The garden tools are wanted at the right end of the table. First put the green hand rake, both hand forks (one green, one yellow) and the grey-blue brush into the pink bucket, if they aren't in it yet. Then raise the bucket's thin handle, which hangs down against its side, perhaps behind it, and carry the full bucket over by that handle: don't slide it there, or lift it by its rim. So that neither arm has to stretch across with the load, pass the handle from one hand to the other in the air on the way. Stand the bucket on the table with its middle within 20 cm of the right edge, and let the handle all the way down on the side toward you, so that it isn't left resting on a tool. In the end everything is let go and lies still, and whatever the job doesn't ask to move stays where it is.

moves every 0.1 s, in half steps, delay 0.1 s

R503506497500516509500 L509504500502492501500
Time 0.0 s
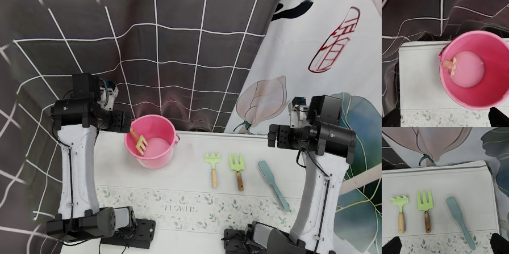C557 R577648333505587550599501489094 L441650347504588548599501489094

R507510494501530518500 L517508501506482501500
R512524483500552529500 L546522490508478501494
R517530477502568536500 L567526482515474500494
R521538468504582541489 L594534470518476499487
R523538464505590544489 L606540468521476496490
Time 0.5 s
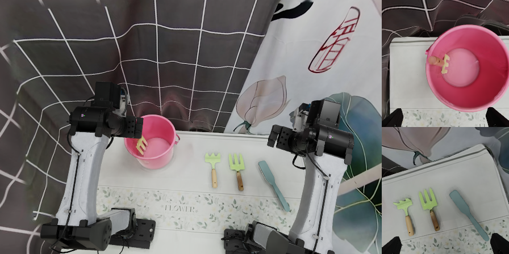C557 R579653330505589545593512465092 L452656344502588547600502492087

R523542462504594545487 L614546470520478494486
R525544463504596545492 L613550472521476492491
R523548464502596545489 L615550472524474491486
R523548464502596545492 L619552470526474490491
R522548466501596542489 L623556469527474488486
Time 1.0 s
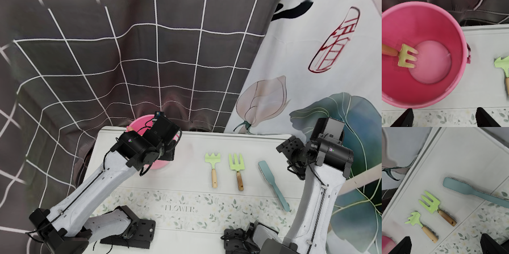C557 R585664321507592539552530420071 L480669332504585553599502489065

R523548464501598542493 L625562470527476488490
R520550465500598539489 L628568469527476488490
R521550463500598539492 L628568467528478486495
R520552465500598539490 L630572468529482484500
R522552466498600539494 L628578467529484484500
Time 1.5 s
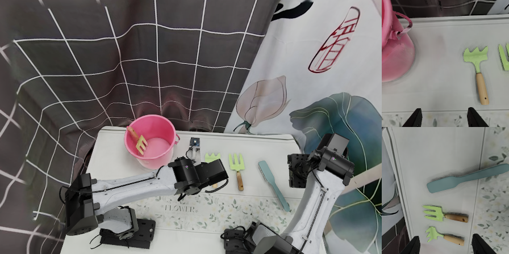C557 R590676313505595531488532406054 L508685321504579561600502491049

R519554467499598537500 L617584478526488485500
R519556467497598536500 L609586485524492486500
R520564470496598538500 L576570507520494489500
R524566471496598538500 L548558521517496492500
R523576477496592533500 L516536529512494497500
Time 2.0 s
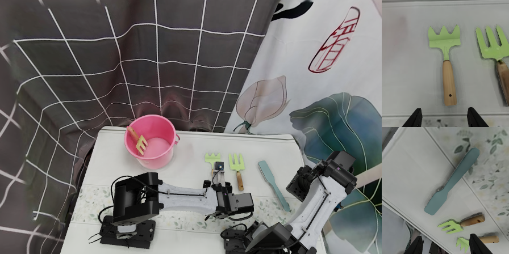C557 R595688305501597526429519432050 L529706314506573568600500491049

R524580480497584531500 L491528529510494502500
R515584487497562523500 L482518525508494508500
R509584491496544518500 L483510519508496508500
R495568496497522512500 L485506513507498510500
R486550496496512509500 L484504512507498510500
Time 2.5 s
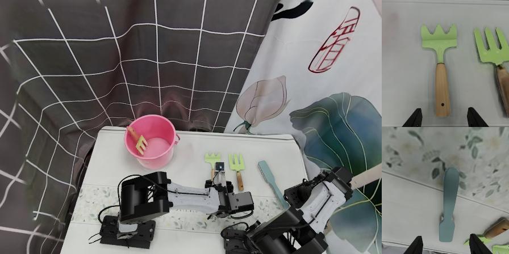C557 R599705301496597523405503468050 L531710317507572569600497493049

R490526498498506505500 L484504512509498510500
R493512497498504505500 L482504512509498510500
R493506497 L483506510507498510500
R491504496498500505500 L486504507503500508500
R489504495498500505500 L491502505
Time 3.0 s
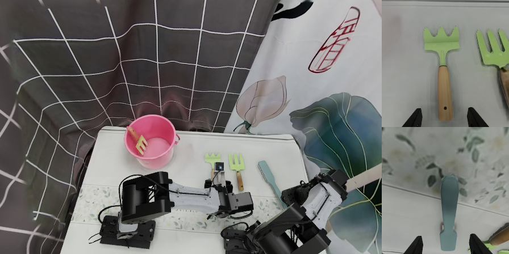C557 R599709301495597523404502471050 L530711318505570571600499494049

R489504495498500505500 L497500503
R489504495498500505500
R490504493496500505500
R490504493
R492502494
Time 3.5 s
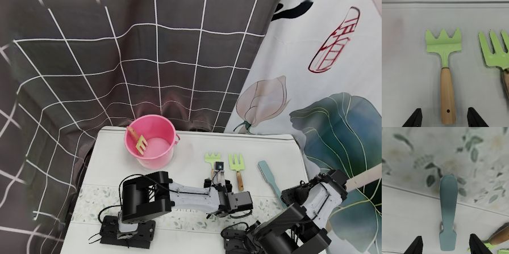C557 R598709301494597523404501471050 L529711318504570572600501494049

R493502497
hold
hold
hold
hold
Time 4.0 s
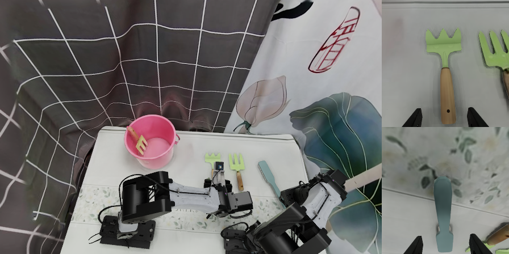C557 R597710300493597522404499471050 L529711318504570572600501494049

hold
L505512502499494497500
L513522506501490494500
L518538513501490494500
L525542518501492492500
L530534522501494487500
L529516517502496486500
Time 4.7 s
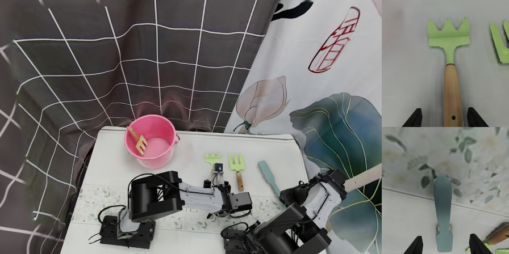C557 R597710300493597522404499471050 L528718320499570571600505497049

L525512513501498487500
L517514510501498492500
L511520509
L507522510
L507518510
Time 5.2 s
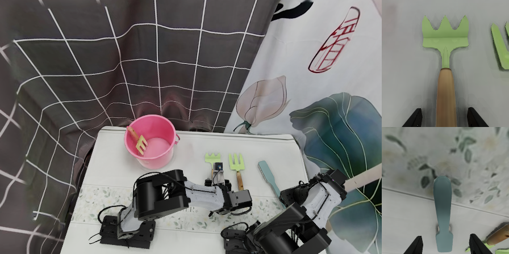C557 R597710300493597522404499471050 L530722322500570572600502499049

L503516508501500498500
L504518506
L500518504500500500500
L503514503
L503508503
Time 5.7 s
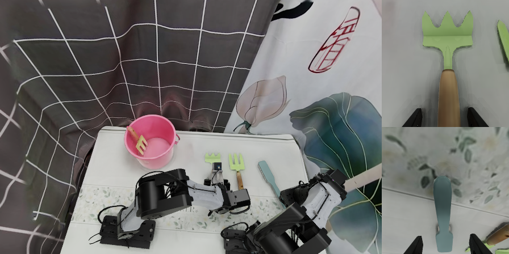C557 R597710300493597522404499471050 L529724323499570572600502499049

L505506502
L506504501
L506504501
L506504501
L504504500
L504504500
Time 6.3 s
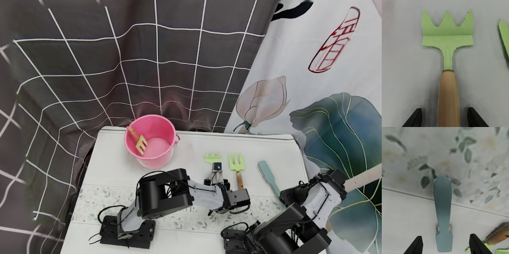C557 R597710300493597522404499471050 L529725324499570572600502499049

hold
hold
hold
hold
L500500500500500500460
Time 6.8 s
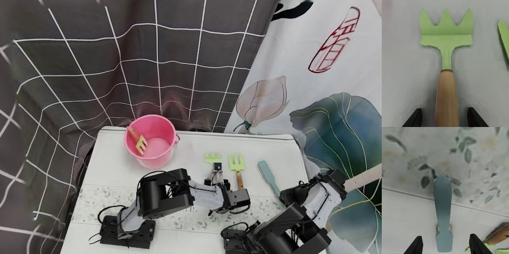C557 R597710300493597522404499471050 L530725324500570572600502499049

L500500500500500500460
L500500500500500500468
L500500500500500500479
L500500500500500500479
L500500500500500500479
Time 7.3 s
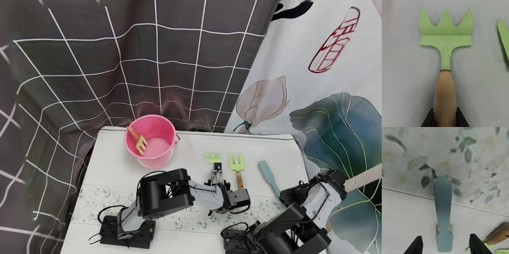C557 R597710300493597522404499471050 L530725324500570572600501499021

L490484498498500505490
L480468496497500512490
L476430496495500511490
L471392496493498510490
L460350506494494499490
L451324516495490491490
L426324524494486489490
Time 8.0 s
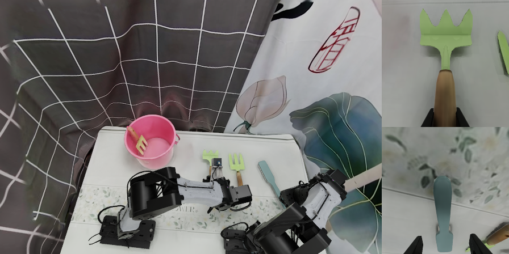C557 R597710300493597522404500471050 L526712324496572570600506500021

L411334524491486490490
L399350521487484490490
L394358516482482487490
L391376513475476478490
L390390510468472468490
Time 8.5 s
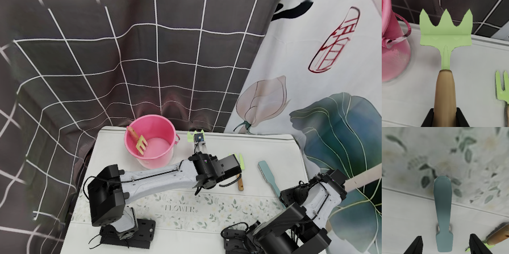C557 R597710300493597522404500471050 L510683331495576565599494514021

L389422508459468464490
L395446504453468464490
L411476504446472463490
L427492502445478462490
L445510511444488458490
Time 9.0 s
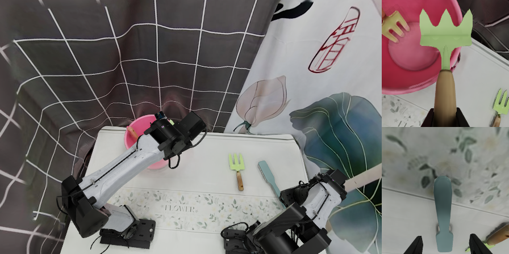C557 R597710300493597522404500471050 L487672338495590543588483545021

L464524521443496455490
L481556542450502456490
L496578557457506455490
L510594546472508464490
L517604536484508473490
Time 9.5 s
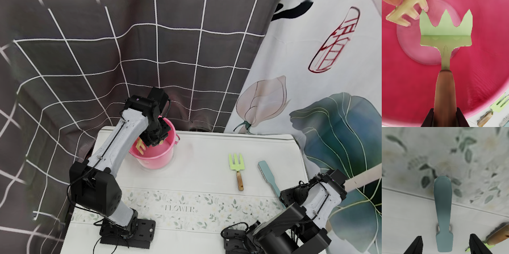C557 R597710300493597522404500471050 L474684347511599509577486563021

L519590517493508482490
L516570514498506484490
L510544511503502488490
L507528510504500491490
L508510506503502493490
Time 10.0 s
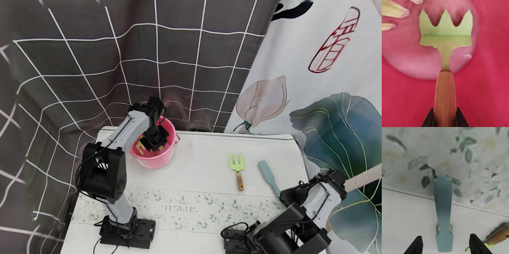C557 R597710300493597522404500471050 L473703349517599499577487563021

L510500507503502493490
L508494506503502493490
L507494503501500492490
L508494501501500494490
L508494501501500494490
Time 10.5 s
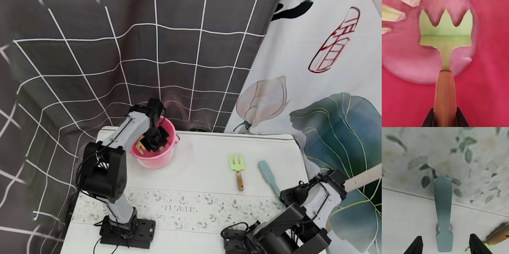C557 R597710300493597522404500471050 L473704349518598500577486562021

L508494501
L506494501
L504494502
L504496502
L504496502
L502496501
L502496501
L502496501
L502496501
L502496501
L502496501
L502496501
L502496501
L502496501
L502496501
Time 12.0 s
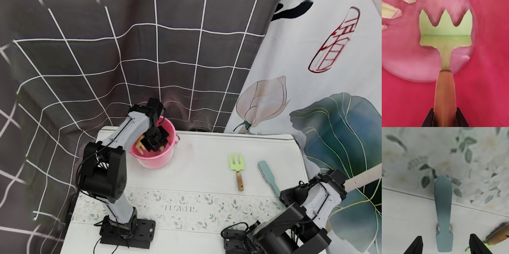C557 R597710300493597522404500471050 L474704349520598499577485562021

hold
hold
hold
hold
L497498501
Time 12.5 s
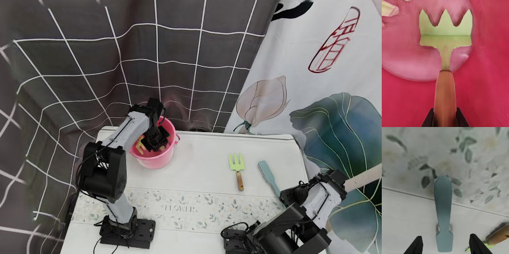C557 R597710300493597522404500471050 L475704349521598499577484562021

L497498501501500503514
L497498501501500503514
L497500501501500503513
hold
hold
hold
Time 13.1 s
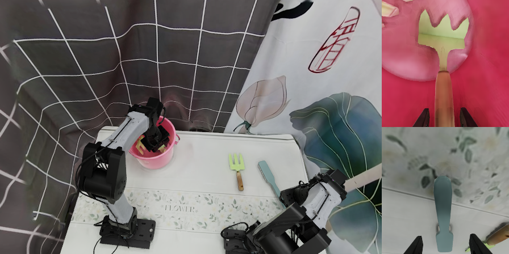C557 R597710300493597522404500471050 L475703349521598500577483562034

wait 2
R502500514513498501500 L494486489495500502500
R504500526525496502500 L490470478488500503500
R512508538538496504500 L483438469488504503500
R517514545548498501500 L477416459485508504500
R515538540539500502500 L452400441490510502500
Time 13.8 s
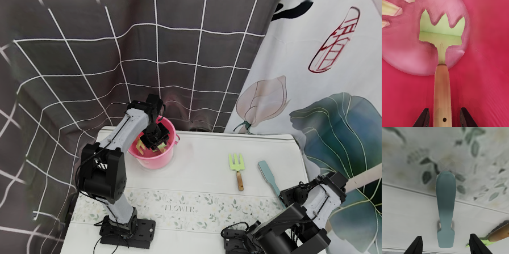C557 R597711302492595530404501471050 L474697349521598499577484561034

R510558533525502502500 L427392428493512501500
R501562527514500504500 L399412407496512500509
R499556522509500504500 L389434400498514499509
R496538518507500503500 L382482391497514501511
R493528516506498505500 L382522386496514500506
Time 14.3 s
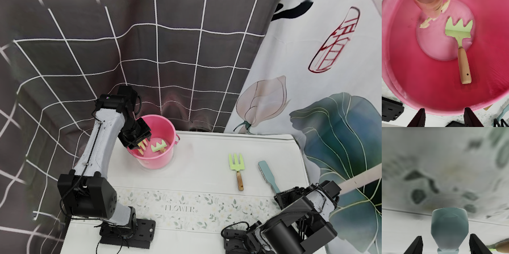C557 R597722305490592539404501472050 L458677340521598506578480559044

R494514513505500504500 L395558392489510500500
R497508512505500504500 L408570407489508500500
R498504510505500504500 L432568426490508498500
R497504507505500504500 L445560441492506499500
R493504506504500506500 L462544461495504498500
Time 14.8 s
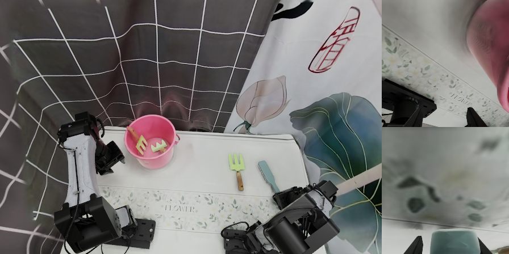C557 R597724306490591540404502472050 L437685321520598503576483562048

R493504506504500506500 L475534472495502496500
R494502504502500505500 L489524484
R497502503 L499518488
L503512493
L503510493
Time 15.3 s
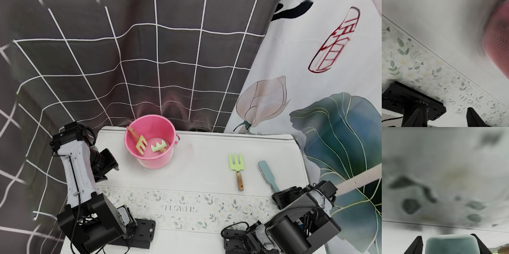C557 R596725306488591541404500472050 L432689317520598502576483562048

L503510493
L504510491
L505510494
L504506495
hold
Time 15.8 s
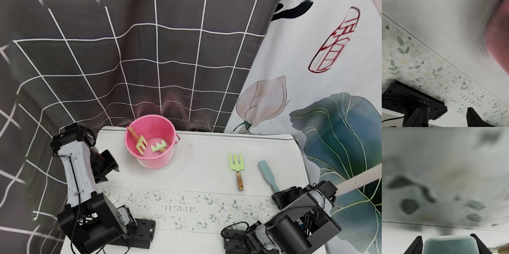C557 R596725306488590541404500472050 L432690316521598500577483562048

hold
hold
R500500500500500500460
R500500500500500500460
R500500500500500500469
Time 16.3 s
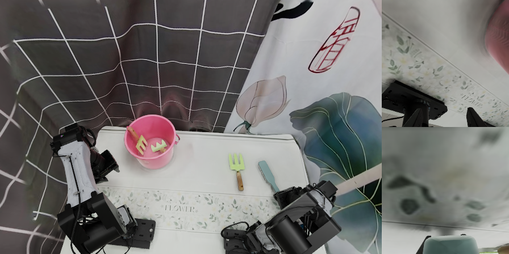C557 R596725306488590541404500472024 L432691316521598500577483562048

R500500500500500500483
R500500500500500500484
R500500500500500500484
hold
R488486492497500507490
R474470484492500512490
R469434486492498512490
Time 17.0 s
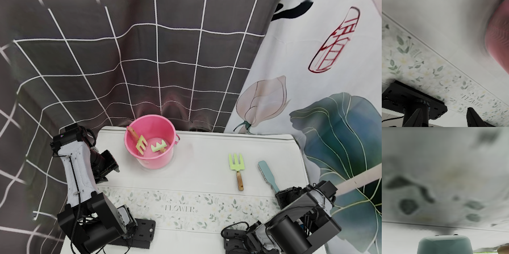C557 R595725306486591540404498472016 L432691316521598500577483562048

R473400492496496505490
R462378521504480491490
R442376538508466482490
R412396546509454480490
R404412545510452478490
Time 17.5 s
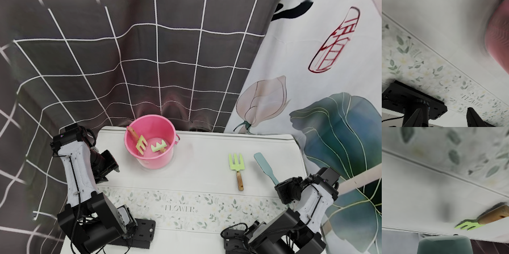C557 R588706311485590541409504458016 L432691316521598500577483562048

R403424547511450476490
R407424551513450475490
R411422557518452473490
R413422562522452470490
R411422563527454468490
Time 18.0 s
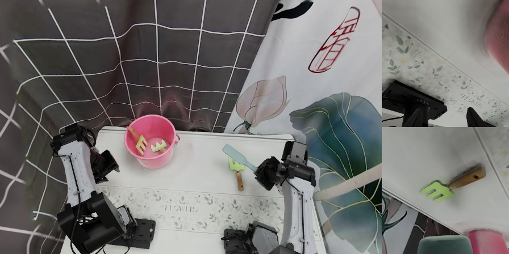C557 R564692321479589540436518425016 L432691316521598500577483562048

R411418568530454467490
R408418575533456469490
R405416580536458468490
R400416582541460468490
R395414585543460467490
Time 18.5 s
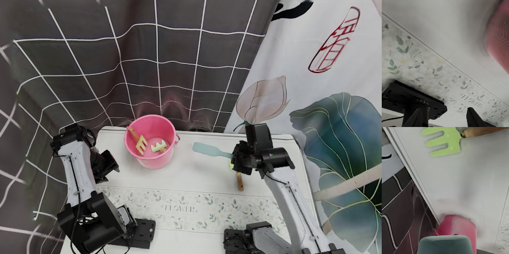C557 R540680331478588543474537411016 L432691316521598500577483562048

R392416586545460463490
R390420585546458459490
R394430582547454453490
R398440577547452449490
R405450572544452445490
